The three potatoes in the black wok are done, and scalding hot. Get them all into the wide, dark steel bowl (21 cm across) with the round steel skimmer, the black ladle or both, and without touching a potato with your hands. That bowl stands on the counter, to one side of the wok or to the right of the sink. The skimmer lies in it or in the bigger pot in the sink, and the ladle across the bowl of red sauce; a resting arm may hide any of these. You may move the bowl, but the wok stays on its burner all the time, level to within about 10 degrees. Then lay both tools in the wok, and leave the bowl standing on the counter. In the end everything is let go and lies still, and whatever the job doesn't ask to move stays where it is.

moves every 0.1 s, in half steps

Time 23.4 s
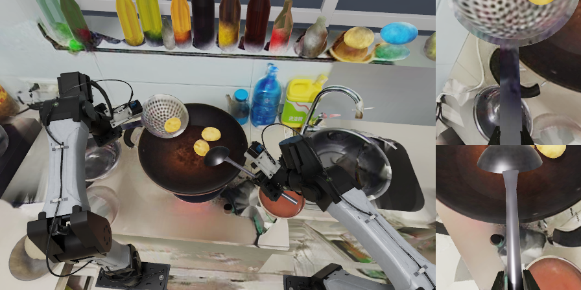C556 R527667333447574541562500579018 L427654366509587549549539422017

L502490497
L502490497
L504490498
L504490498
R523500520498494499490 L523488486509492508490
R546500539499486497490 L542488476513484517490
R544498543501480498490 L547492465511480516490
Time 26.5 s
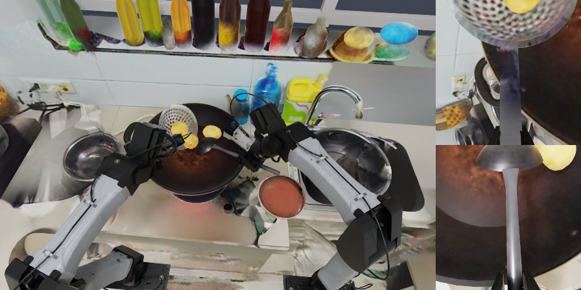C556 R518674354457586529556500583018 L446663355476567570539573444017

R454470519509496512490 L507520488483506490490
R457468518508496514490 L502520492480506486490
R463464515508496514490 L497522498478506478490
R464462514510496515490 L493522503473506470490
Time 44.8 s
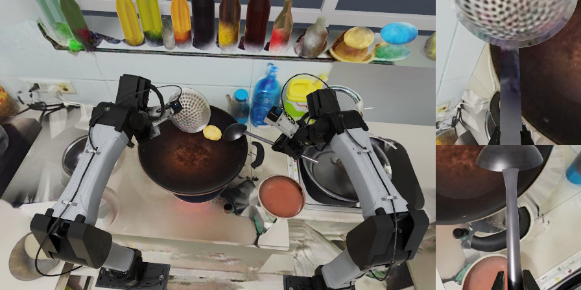C556 R543664359448580531554503584018 L449654372497580559544554429017

R503498488 L478472506510488506490
R503498488 L480472507510486506490
R503498488 L478472506510486506490
R503498488 L478472506509486508490
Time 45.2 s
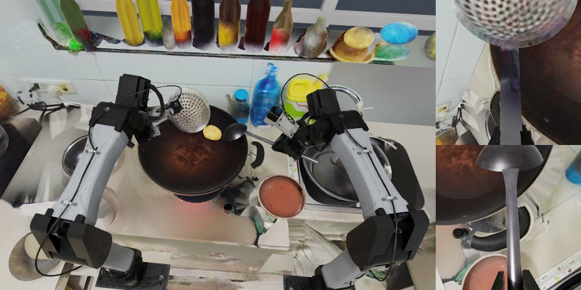C556 R543664359448580531554503584018 L449654372497580559544555429017

R503500488 L478472506509486508490
R502502492 L478472506509486508490
R502504497 L480474507509488508490
R501506498 L480474507510488506490
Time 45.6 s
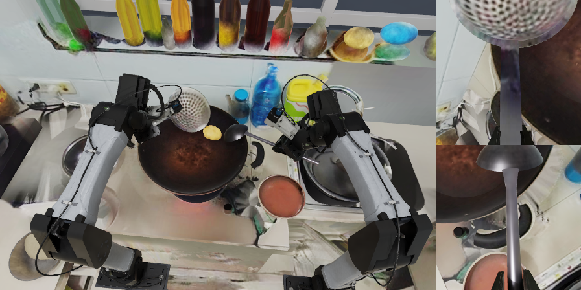C556 R544664358449580532555502583018 L449654372497580560544555429017

R501504498 L481474505510488506490
L478476506509486508490
L478476506509486508490
L478474506509486508490
L479476504510486506490
L481476505510488506490
L481476505509488508490
L479476504509488508490
L478474506509486508490
L479474504510486506490
L481474505510486506490
L481476505510488506490
R498500511499496495490 L487486495516482516490
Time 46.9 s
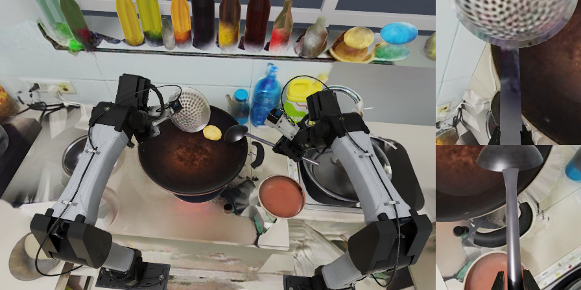C556 R544664358450581531555502583018 L449653372497580560544555429017

R496502519494492487490 L494496483521478527490
R494500529491488483490 L496510467524474533490
R493502543494486483490 L495512457526470534490
R494510541496486484490 L491510460526468534490
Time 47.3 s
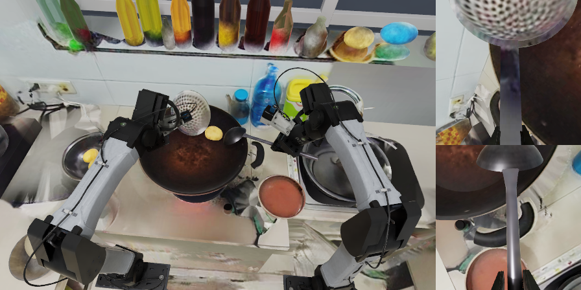C556 R543664359455586524552504585018 L454658369485573567537567436017

R495514536496486484490 L491514464523470532490
R493518528498490487490 L491508472525472529490
R492522525500492488490 L492504479527474525490
R491520523501494491490 L493506480521476519490
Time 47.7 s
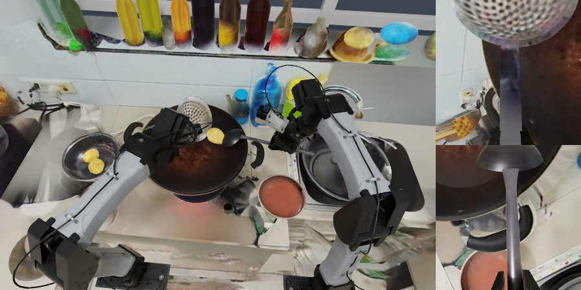C556 R541667361459589520549504587018 L458661365475566571532575442017

R490520524501496494490 L495508481516478516490
R487516525 L497510482512480512490
R486514524 L500512481508484510490
R485516521 L502514480505484508490
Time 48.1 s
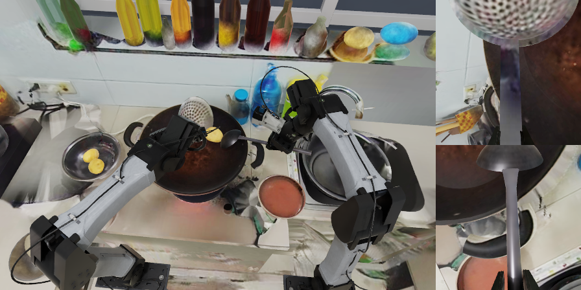C556 R540668363460590520548502588018 L461662363472562573533578446017

R483516525 L507516481503486507490
R480514525 L509516482501488505490
R477512526 L509516482500492504490
R475506530 L506514485498494503490
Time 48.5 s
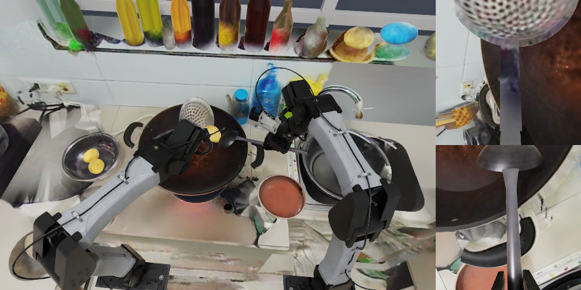C556 R538670364461590519547502588018 L463663361470562572537578449017

R473504530 L503514488495496501490
R472502532502500504490 L503514490494496499490
R470500531 L506514490492498498490
R468498530503500507490 L507514492491500495490
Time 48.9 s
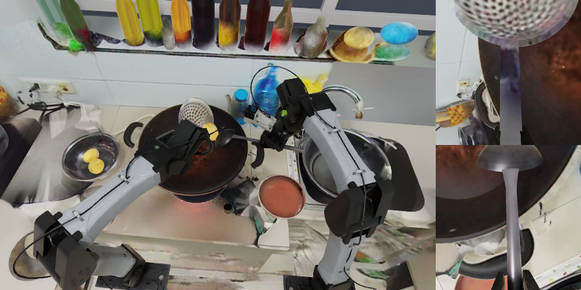C556 R535670366461590520548501588018 L463663360470563571540576449017

R466496529502500508490 L506514494490502494490
R468496527502500508490 L504514493488502493490
R468494527501500510490 L504514493488504493490
R469496525501498510490 L504514493489504491490
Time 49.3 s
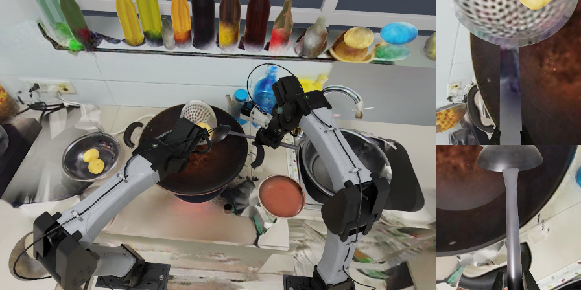C556 R532669368460589522548500588018 L463665360475568569544572446017

R471494522501498510490 L499510495491502492490
R473494521501498510490 L498508496489502491490
R472492520503498511490 L496508495488502488490
R473490519503498514490 L492508498485502482490
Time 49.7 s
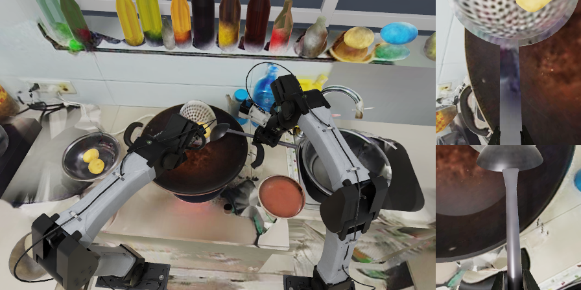C556 R530668369459588523549500587018 L462666361479572566550566444017

R475488518503498514490 L489508498481504477490
R479488511501496514490 L486510501480504472490
R484488507502496515490 L486510503477506468490
R490486506502496515490 L485508505477506465490
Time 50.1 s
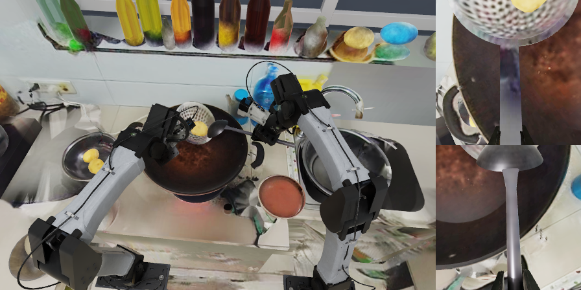C556 R529667371456586525548499587018 L458667362492581557561550438017

R496486500502496515490 L489504507478508463490
R505482491502496515490 L491498507479508462490
R513476489504498516490 L496492507480508460490
R523470486506500517490 L497482505481504458490
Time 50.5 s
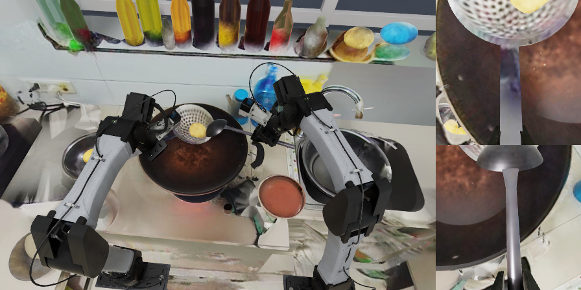C556 R529667370451584526548501587018 L453669363510589545569526432017

R526470483509500517490 L497474505483502458490
R522476478507506516490 L490460489491490457490
R520482475505510512490 L484448476498478460490
R513488470501518510490 L484434460504466463490
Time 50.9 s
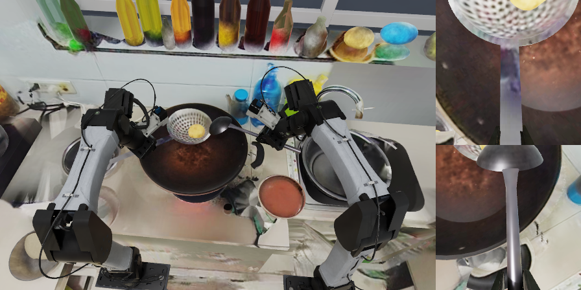C556 R532664366448579531551500586018 L450669360526590534575503434017

R512490472498524508490 L484422449508458467490
R509494473497530505490 L485418440509452468490
R512498477496532502490 L485426440507450469490
R506502485497524501490 L491452457503462479490
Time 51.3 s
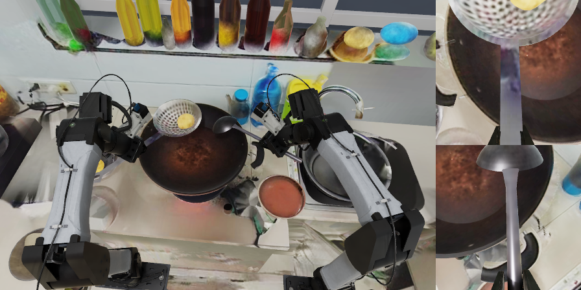C556 R533662361450578538562501579018 L446658352531585544587493451017

R506502490497524501490 L492464463500464481490
R505502491497524501490 L492468463497464482490
R507504488496522500490 L487466460499464483490
R506500494498518499490 L491466472503470488490
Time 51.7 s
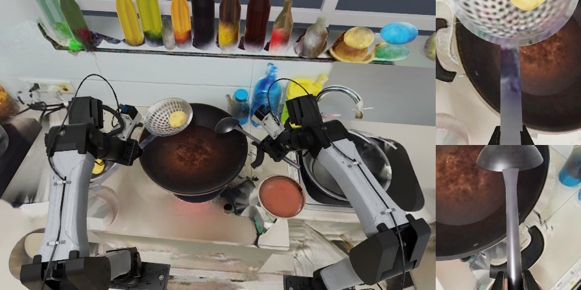C556 R533663359453578542569503572018 L445655347531583546592484465017

R507500497501516498490 L493468477504474489490
R505500499501514498490 L494470478503476490490
R507500497499514497490 L493470477503478490490
R507500500501512498490 L493466480505478491490
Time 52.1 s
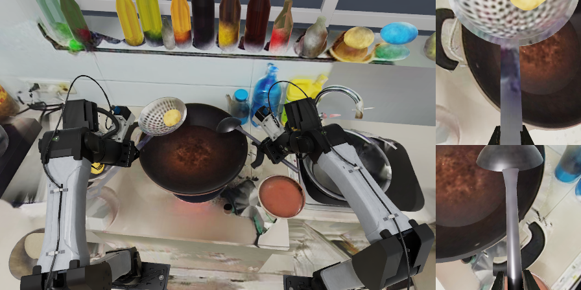C556 R533663358456578544573503568018 L444654344532582547594479473017

R507500500501512498490 L494466483507480492490
R505500499501512498490 L494464483506480494490
R504500500501512498490 L494462483506480494490
R505500503501508498490 L494464487508484498490
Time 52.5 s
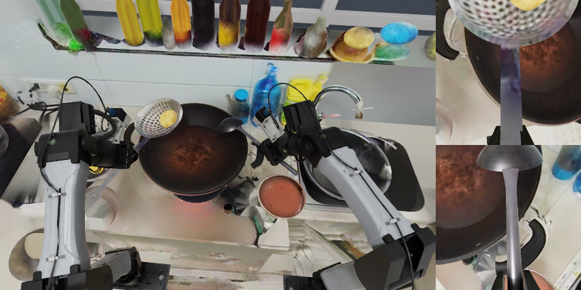C556 R533663357458578546576503565018 L444653342532582547595475480017

R507500504501506498490 L495464492512488500490
R506500506 L495466492512490500490
R506500506 L496468495511492502490
R506500506 L496470495511492502490
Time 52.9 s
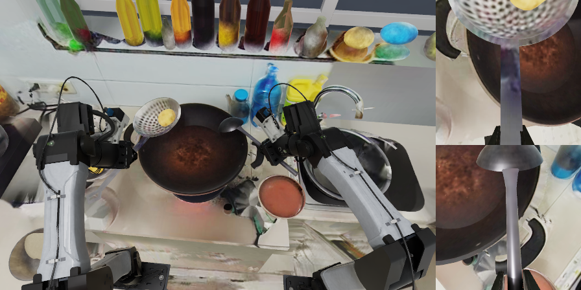C556 R533663357458578547577503564018 L444652342532582548595474482017

R504500505 L496470495511494502490
R504500505 L496470495511494502490
R504500505 L496470495511494502490
R504498505 L496470495510494503490
R504498505 L496470495510494503490
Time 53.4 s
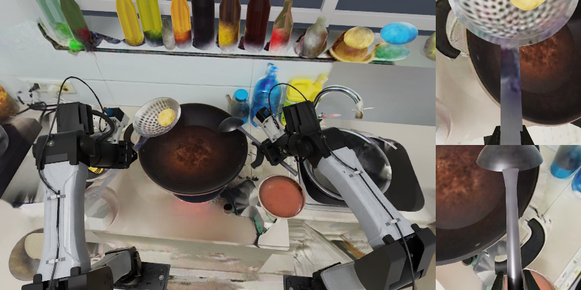C556 R534663357459578547577503564018 L444652342532582548595474482017

R504498505 L496470495510494503490
R505498503 L496472495510494503490
R502498504 L496472495510494503490
R502498504 L496472495510494503490
R502498504 L496472495510494503490
R502498504 L496472495510494503490
R502498504 L496472495510494503490
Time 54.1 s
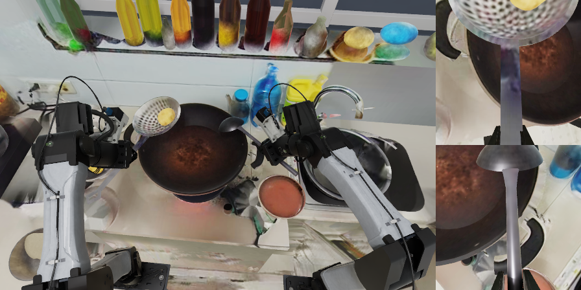C556 R534663357459578547577502564018 L444651342532581549595474482017

R502498504 L495476497510494503490
R502498504 L495484497505494503490
L496494500
L496500502
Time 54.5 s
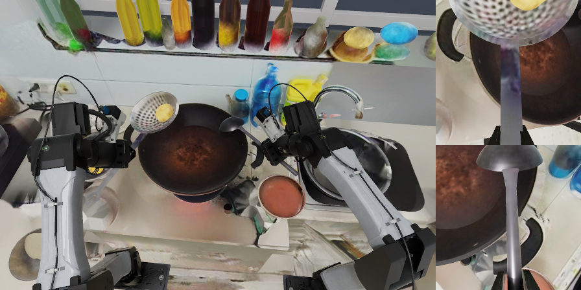C556 R534663357459578547577502563018 L443648341531580552595475483017

L496502502
L496502502
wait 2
L486502496500484500490
L474502494499468497490
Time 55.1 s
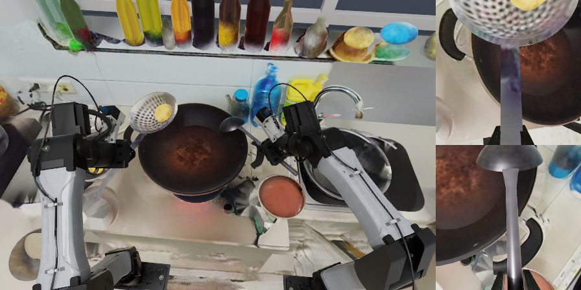C556 R534663357459578547577502563018 L443648341529580553596475486017

L463504492499454495490
L457510493495446492490
R484500495500508500490 L454520498492442490490
R471502490500516500490 L453526505490440489490
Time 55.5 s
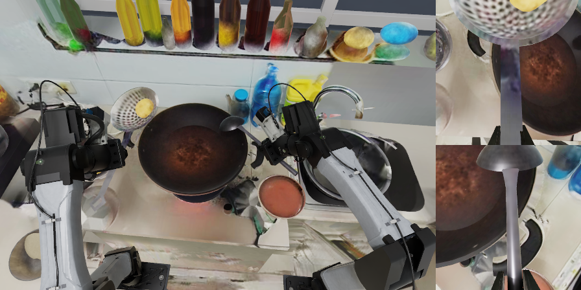C556 R533662357460578549578501562018 L438645340519577561595471508017

R461504484497522501490 L450524510490438489490
R463508480497528501490 L446524512490438489490
R466510482497532501490 L443522517491438492490
R470512484496536500490 L441520521491438492490
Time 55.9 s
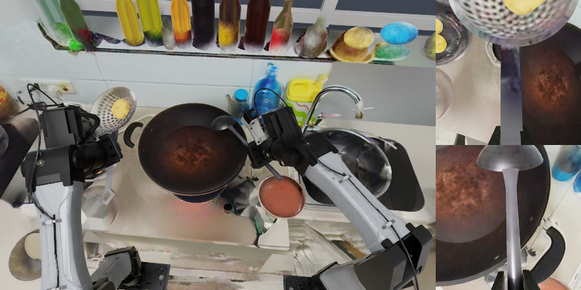C556 R525662355463577552582501557018 L433645341509577563589465530017

R472516484496536500490 L437522528491438492490
R472516488497538498490 L433520535491436492490
R469518493497538498490 L428516539492436493490
R466518498498538496490 L424512541497436493490
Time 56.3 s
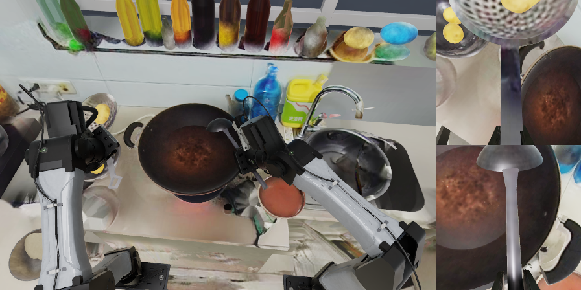C556 R518662351470577556589502545018 L427648345498580560574461555017

R467514501498538496490 L421522544502436492490
R466506503501538498490 L420534541503438490490
R471504506503536499490 L435566527504452489490
R475506506503532499490 L453602509502466485490
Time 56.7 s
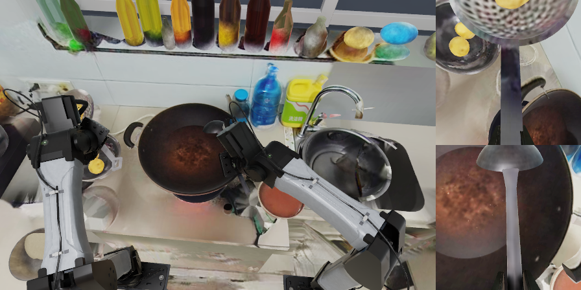C556 R510665349479578558595502531018 L416651354487576564552451570017

R480510507503530499490 L468622495499478483490
R489508507504524498490 L482582487500486488490
R487508506502522497490 L490570489504492489490
R483508506502522497490 L492576490512494488490
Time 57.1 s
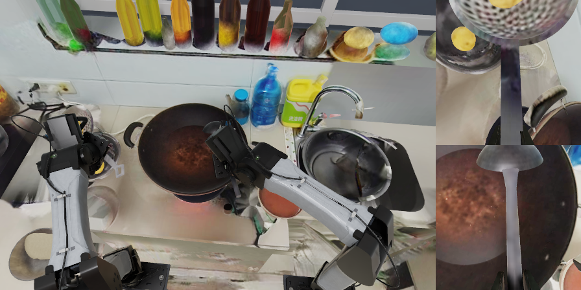C556 R507666349485578560598502522018 L413664354489574566542444571017

R475508506502522497490 L491598488511496486490
R484510504502518497490 L496586484501496487490
R491522507505516496490 L502568489498496476490
R496532507505514496490 L500550500504496465490
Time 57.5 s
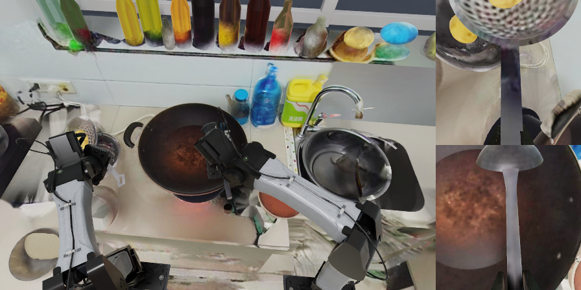C556 R503667349487578561599504516018 L413674353495572569534436569017

R494546506503514495490 L496524507502494457490
R499568502499512490490 L499512509493496449490
R504570500497510486490 L499492513492496447490
R508562498497508486490 L490462524502496450490
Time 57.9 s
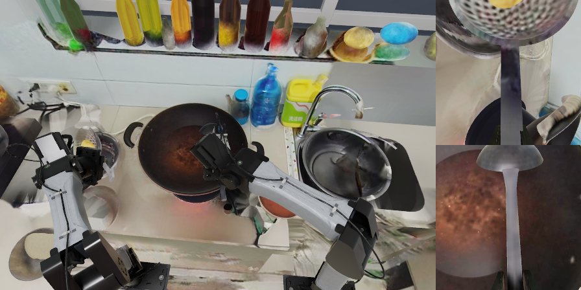C556 R501671349488577562599505513018 L411676353511574566512433573017

R510548499500506488490 L487454522512498456490
R510544499500506488490 L489466514517502456490
R513542498500506488490 L494482506519504460490
R512538500499506490490 L497490501520504463490
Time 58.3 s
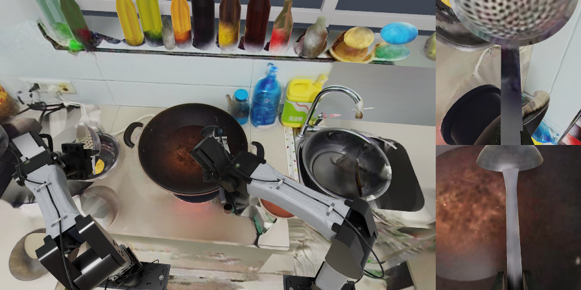C556 R501674349489577563599505512018 L408670355524564573495426567017

R510538499499504490490 L498494499523506465490
R510536499500504488490 L499500497525506466490
R513534498500504488490 L500520493522506462490
R513530498500504488490 L503538488520508458490
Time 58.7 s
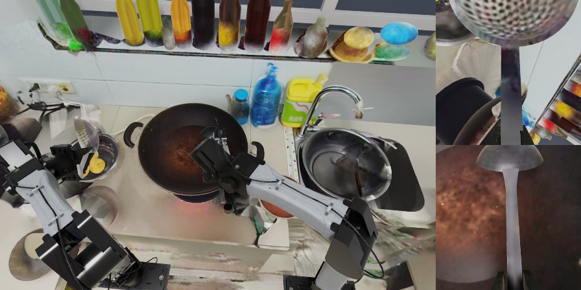C556 R501675349489577563599505512018 L405666354531549581484418555017

R513528498500504488490 L502552485519508456490
R510526499499504490490 L500556484524508456490
R511526497499504490490 L501554482525508459490
R511526497499504490490 L506550482524508460490
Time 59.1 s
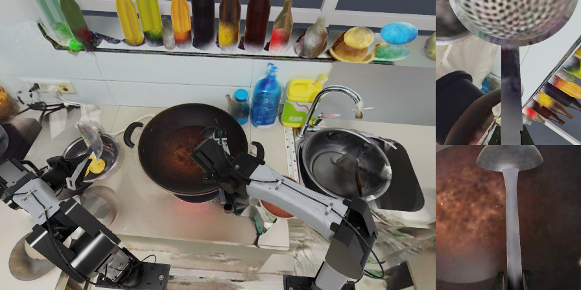C556 R501675349489577563599505511018 L402672353538533586470416545017

R510526499499504490490 L510542483521508464490
R511526497500504488490 L512542484515508467490
R510526499500504488490 L511540486512506472490
R510526499499504490490 L510536487513504478490
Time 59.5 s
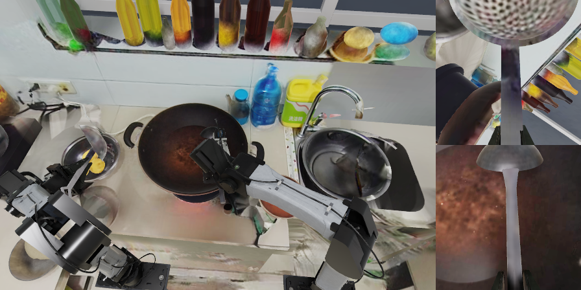C556 R501675349489577563599505511018 L401676352543521588462416539017

R510526499499504490490 L511534486513504478490
R510526499499504490490 L511534486511504474490
R512526500499504490490 L513536487508504475490
R510526499499504490490 L514530488507504481490
